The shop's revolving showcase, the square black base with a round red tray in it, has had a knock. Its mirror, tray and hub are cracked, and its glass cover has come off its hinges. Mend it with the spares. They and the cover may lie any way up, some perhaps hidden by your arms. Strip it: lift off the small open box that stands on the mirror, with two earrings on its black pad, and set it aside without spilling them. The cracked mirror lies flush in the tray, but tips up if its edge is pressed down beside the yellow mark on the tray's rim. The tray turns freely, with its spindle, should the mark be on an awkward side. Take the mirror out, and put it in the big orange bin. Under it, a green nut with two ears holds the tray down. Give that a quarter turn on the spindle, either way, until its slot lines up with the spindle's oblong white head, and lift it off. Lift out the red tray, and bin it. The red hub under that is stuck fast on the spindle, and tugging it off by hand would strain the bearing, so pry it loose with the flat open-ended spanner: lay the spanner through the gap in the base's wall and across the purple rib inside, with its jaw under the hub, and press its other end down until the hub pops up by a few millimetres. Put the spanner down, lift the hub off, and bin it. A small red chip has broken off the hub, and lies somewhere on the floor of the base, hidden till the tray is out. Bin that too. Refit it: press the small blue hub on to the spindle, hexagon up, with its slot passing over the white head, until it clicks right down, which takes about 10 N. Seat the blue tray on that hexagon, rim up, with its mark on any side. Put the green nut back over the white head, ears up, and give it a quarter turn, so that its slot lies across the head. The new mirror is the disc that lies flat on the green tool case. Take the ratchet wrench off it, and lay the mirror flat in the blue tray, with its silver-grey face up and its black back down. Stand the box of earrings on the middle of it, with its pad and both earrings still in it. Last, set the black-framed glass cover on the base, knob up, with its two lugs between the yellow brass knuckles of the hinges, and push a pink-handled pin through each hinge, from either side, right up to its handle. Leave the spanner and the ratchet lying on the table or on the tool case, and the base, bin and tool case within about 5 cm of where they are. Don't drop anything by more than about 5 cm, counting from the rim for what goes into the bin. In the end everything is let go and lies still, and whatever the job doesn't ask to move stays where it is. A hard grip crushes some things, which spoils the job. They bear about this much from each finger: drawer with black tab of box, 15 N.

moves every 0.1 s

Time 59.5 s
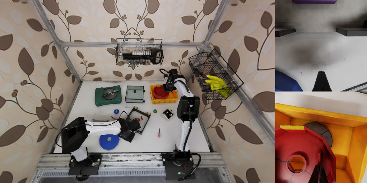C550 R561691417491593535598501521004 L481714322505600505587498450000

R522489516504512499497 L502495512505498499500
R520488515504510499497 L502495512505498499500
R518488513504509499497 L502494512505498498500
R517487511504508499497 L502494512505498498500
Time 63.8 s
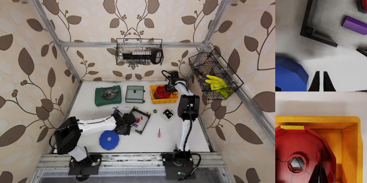C550 R569699422498591542600498507004 L474708330504599511599498483008

R499516500 L489496504501492502500
R499518500 L488495505501490502508
R499519500 L486494506501488502507
R500519500 L485494507500486502500
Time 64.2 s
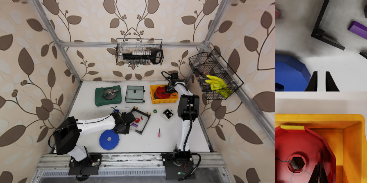C550 R569702422498591542600498507004 L472707332502599511600498492015

R499521500 L484493507501485502500
R499519500 L485493507501485502500
R499516500 L485493507501485502500
R499514500 L484493507501485502500
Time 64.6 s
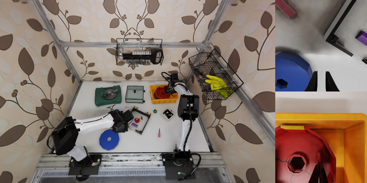C550 R569703422498590543600498507004 L469706334501599512600499505015

R499514499 L484493507501485502500
R499514498 L481492509501482502509
R499514498 L478491511501478502509
R499512498 L475491513501475502508
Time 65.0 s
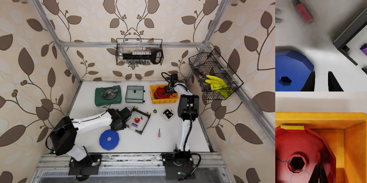C550 R569704422498590543600498507004 L465704336499599512598498520023

R499510499 L474492512500473502500
R499510499 L474493511500473503500
R499509498 L474493510500473503500
R499506499 L474494510500473503500
